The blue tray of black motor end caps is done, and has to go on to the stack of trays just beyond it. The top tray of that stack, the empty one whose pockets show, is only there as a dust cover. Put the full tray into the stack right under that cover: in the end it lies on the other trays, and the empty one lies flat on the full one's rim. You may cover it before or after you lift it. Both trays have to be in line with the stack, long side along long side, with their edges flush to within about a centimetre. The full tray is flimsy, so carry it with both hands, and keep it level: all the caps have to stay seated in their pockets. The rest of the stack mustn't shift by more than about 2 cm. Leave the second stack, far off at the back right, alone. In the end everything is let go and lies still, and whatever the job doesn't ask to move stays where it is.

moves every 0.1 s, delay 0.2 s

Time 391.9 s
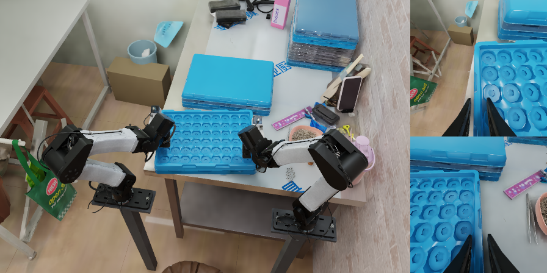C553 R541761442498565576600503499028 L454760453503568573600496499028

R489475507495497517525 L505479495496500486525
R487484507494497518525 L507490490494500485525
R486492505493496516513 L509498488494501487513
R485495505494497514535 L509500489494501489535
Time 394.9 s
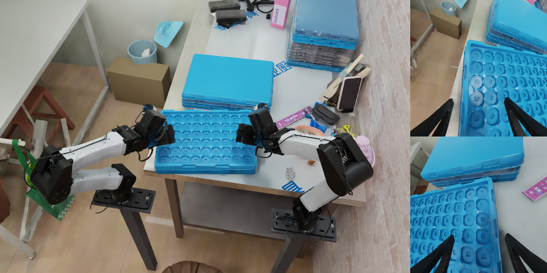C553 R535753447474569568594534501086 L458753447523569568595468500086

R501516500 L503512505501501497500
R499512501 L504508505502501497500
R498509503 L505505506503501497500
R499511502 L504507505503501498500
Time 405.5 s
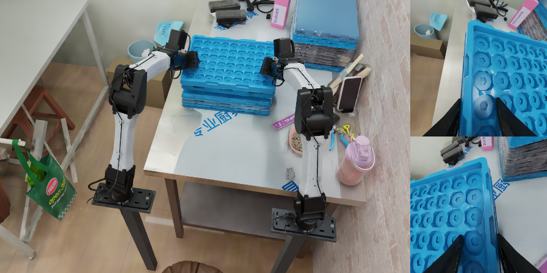C553 R560736516489567573594531486058 L484737529535566567593467483057

R495508501498498503490 L500506498496501500490
R496506500498498503490 L500505498497501500490
R496503500 L500503498
R497500500
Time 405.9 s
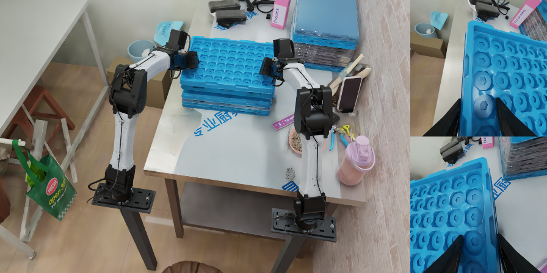C553 R560738517488568572594532486058 L484738529534567566593468484057

R497498501
R498497501 L502499500
R498497501 L502499500
R498498500
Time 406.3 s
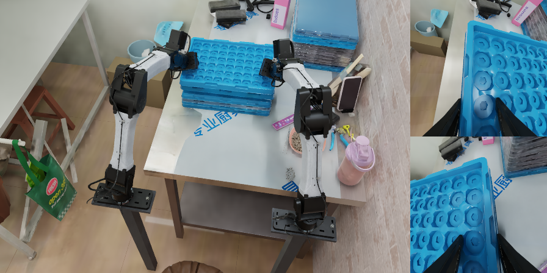C553 R560739516487569571594532486058 L483739528534568565594468485057

R499498500
R499498500
R499498500
R499498500
R499498500
R500506500 L501507500
R500512500499500500490 L501512500499500500490
R501516499 L501516500
R501520499 L501519500
R500522499498501500490 L500521499498500500490
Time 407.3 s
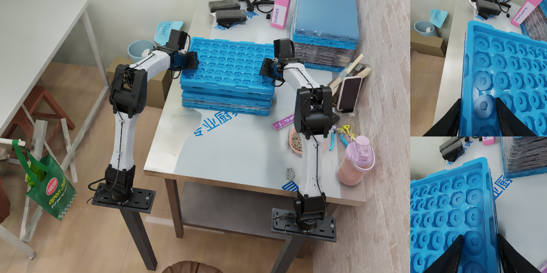C553 R560739517486569571593533486058 L483739529534568565593468485057

R500521499 L499521498
R499521499497500500490 L499520498498500501490
R500517498 L499517498
R500517498 L500516498
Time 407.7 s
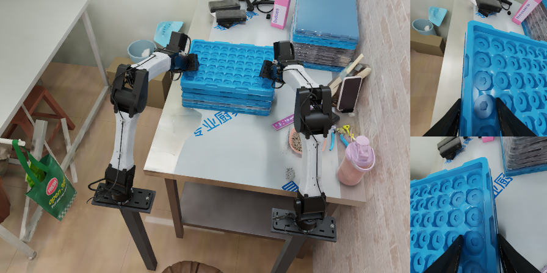C553 R560742517486570570593533486058 L484742529535569564593467485057

R500518498 L500517498
R500517498 L499516498
R500516498 L499515498
R500514498 L499513498
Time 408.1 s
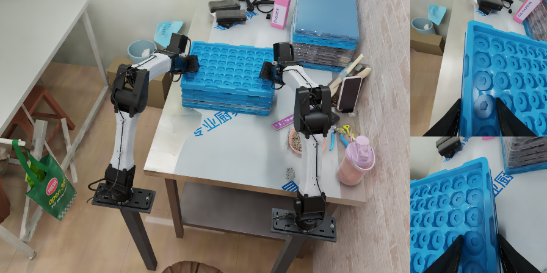C553 R560744517486570570594532486058 L484744529535569564593467485057

R500512497 L499511498
R500512497 L499511498
R500512497 L499510497
R500509498 L499507498
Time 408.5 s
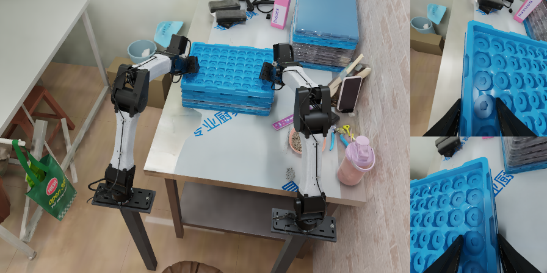C553 R560745517486570570594532486058 L484745529535569564593467485057

R500506499 L499503499
R500503500
R500503500
R500503499
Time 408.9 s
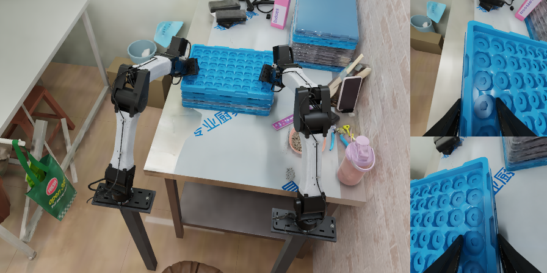C553 R560747516486571569594532486058 L484747528535569563593467485057

R500502499
R500502499
hold
hold
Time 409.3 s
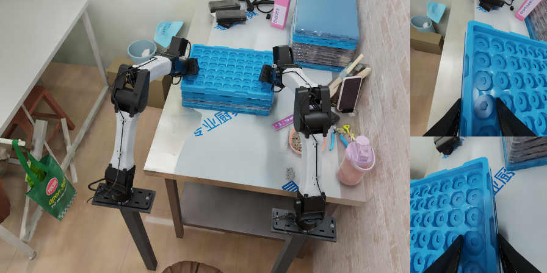C553 R560747516486571569594533486058 L484747528535569563593467485057

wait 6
R500502499500501500530 L500501500499499500530
R500502499500501500530 L500501500499499500530
R500503497499500499519 L500502498498499501520
R497506493496498498500 L499504497
R496507492496497497500 L499504496
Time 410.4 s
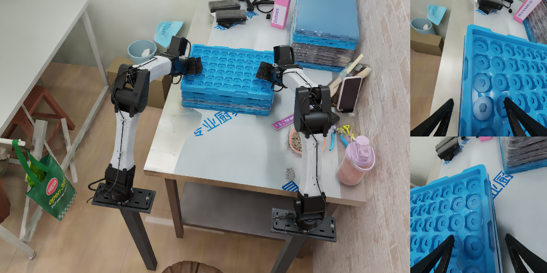C553 R561746518486568572592535484087 L484746529535568564593467484086

R496506493496497498500 L499504497
R496501494496497498500 L500499497
R498495495497497498500 L500493499
R497484496499498498500 L499485498
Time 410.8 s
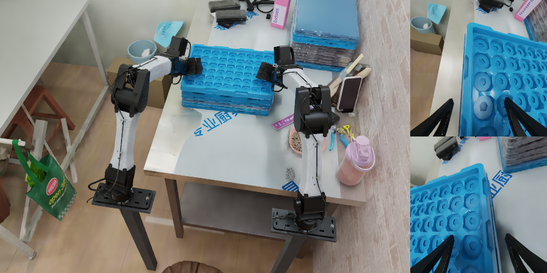C553 R561746518487569572592535483087 L484747529535569564593467485086

R497473497 L498481496
R498459489 L493473485
R498449479503498500500 L489464476
R501440465504498500500 L481454463
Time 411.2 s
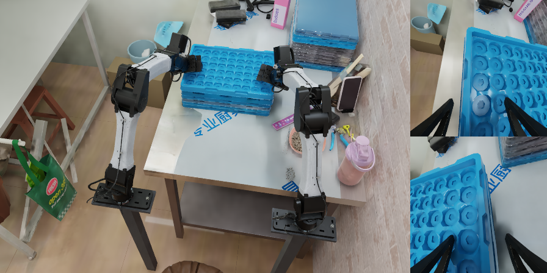C553 R562748515487573568593533482087 L484744529535570563593467485086

R503441453504498500500 L475450454
R504456457 L476464457
R503472468 L481479468
R501485479 L486494478
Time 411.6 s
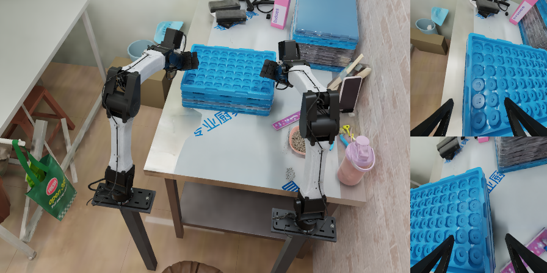C553 R563733505487571569593533483087 L479731519535569564593467485086

R500495483 L489502481497501501500
R500493485 L491501483
R500487488 L492495484
R500483489 L493491486
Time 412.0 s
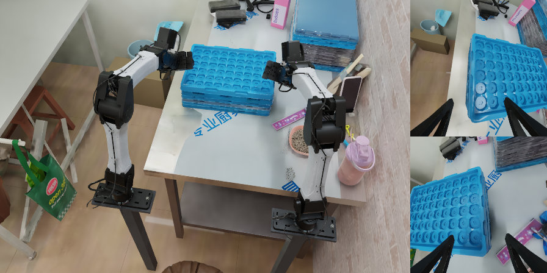C553 R563729498487571569593533483087 L476727513534569564593467486086

R500483489503498500500 L493491486
R501485489 L493493486
R500487491 L494495487
R500488494 L496497489
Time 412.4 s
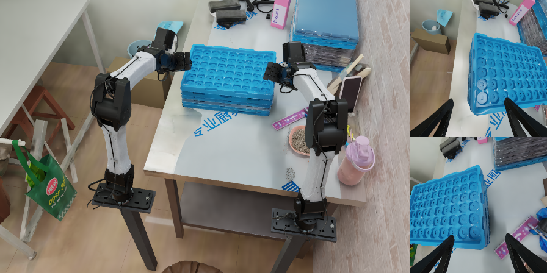C553 R564728495487572569593533483087 L474726511533569564594468486086

R500490496 L498498491
R500491496 L498499492
R500491497 L498500492
R500491498 L499498494
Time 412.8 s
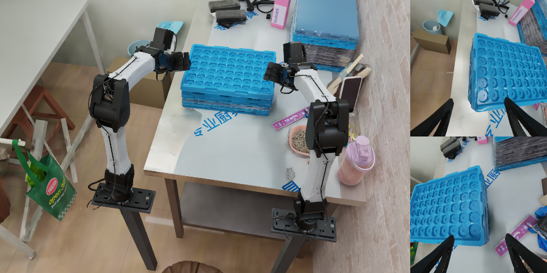C553 R564727494487571569593532483087 L473725509533569564594468486086

R500494499 L500497497
R499497500 L500498499
hold
hold
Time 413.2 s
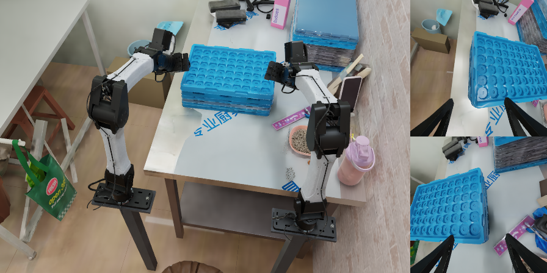C553 R564725493487570570593532485087 L472724508534570563593468485086

hold
hold
hold
hold
